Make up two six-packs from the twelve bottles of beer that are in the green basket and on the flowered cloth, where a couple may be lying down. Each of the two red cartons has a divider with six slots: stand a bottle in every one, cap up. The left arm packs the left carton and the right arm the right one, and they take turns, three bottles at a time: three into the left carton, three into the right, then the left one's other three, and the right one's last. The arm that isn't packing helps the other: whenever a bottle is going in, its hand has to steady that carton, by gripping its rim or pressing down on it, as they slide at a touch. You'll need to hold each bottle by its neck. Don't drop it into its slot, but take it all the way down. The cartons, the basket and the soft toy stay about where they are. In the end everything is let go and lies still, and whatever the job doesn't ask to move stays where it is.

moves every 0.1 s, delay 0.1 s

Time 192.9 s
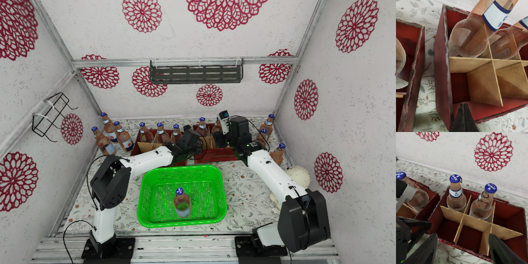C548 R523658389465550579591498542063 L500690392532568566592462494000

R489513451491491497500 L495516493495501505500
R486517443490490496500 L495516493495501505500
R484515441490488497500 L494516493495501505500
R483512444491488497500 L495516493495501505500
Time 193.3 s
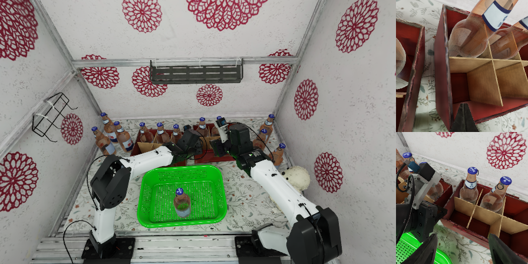C548 R519658377458551575587498550063 L500690392532568566592462494000

R482513445491488497500 L495516493495501505500
R488516457491491496500 L495516493495501505500
R488516457491491496500 L494516493495501505500
R487516457492491496500 L495516493495501505500
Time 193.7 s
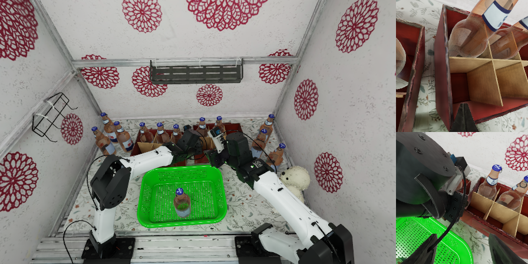C548 R512657365450551570580498559063 L500690392532568566592462494000

R482516449492488495500 L495516493495501505500
R490514460492492496500 L495515493495501505500
R493513461493493496500 L495516493495501505500
R492515459492492495500 L495516493495501505500
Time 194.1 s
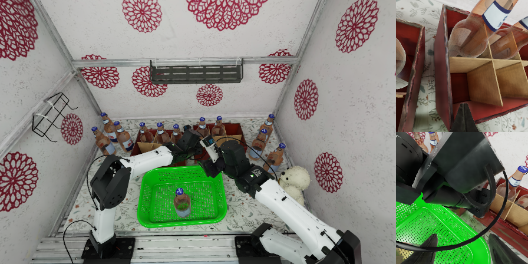C548 R505657354441551563572497569063 L500690392532568566592462494000

R487516451492489495500 L495516493495501505500
R493514461492492495500 L494516493495501505500
R496515462493493495500 L495515493495501505500
R496516459493492494500 L495516493495501505500
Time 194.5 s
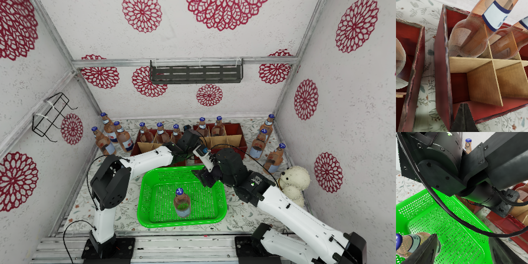C548 R499657343434551556563497577063 L500690392532568566592462494000

R493516453493490494500 L495516493495501505500
R498514462494493495500 L494516493495501505500
R501514468494495494500 L494516493495501505500
R503516472494496494500 L495516493495501505500
